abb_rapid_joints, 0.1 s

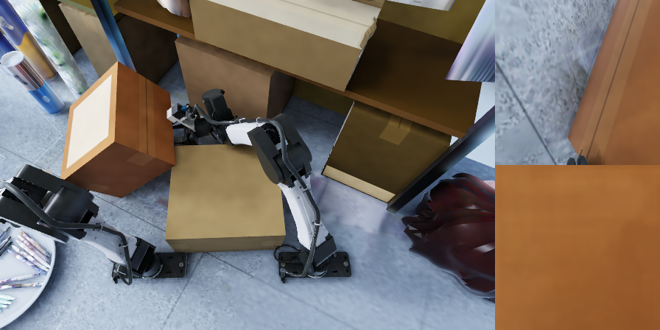R joints 34 129 83 17 -59 -26, 364 196 115, -12 96 -24, 99 12 2, 65. L joints 72 99 60 -64 46 32, 191 427 86, 64 -36 -68, 45 -55 70, 0. Camera -171 -35 890, 49 -1 -87, -1 -100 1
T_ROB_R: MoveAbsJ [34.3,129.3,83.5,16.9,-59.0,-26.0], vmax, fine, tool0;
T_ROB_R: g_MoveTo 64.6;
T_ROB_L: MoveAbsJ [71.7,98.5,59.8,-63.7,46.1,31.7], vmax, fine, tool0;
T_ROB_L: g_MoveTo 0.0;

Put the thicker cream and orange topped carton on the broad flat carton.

T_ROB_L: MoveAbsJ [73.0,107.5,71.0,-69.4,45.3,27.5], vmax, fine, tool0;
